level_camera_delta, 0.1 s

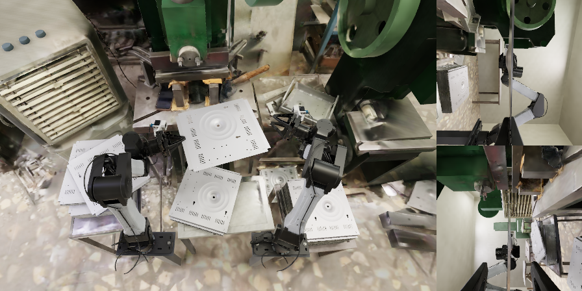R 231 790 580, -88 -2 47, -2 100 -1, 48. L -137 790 490, 95 -1 31, -1 -100 2, 2. Camera 966, 0 86 51, 100 0 0

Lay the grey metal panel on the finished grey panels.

R468498497499492500499 L500500500500500500498
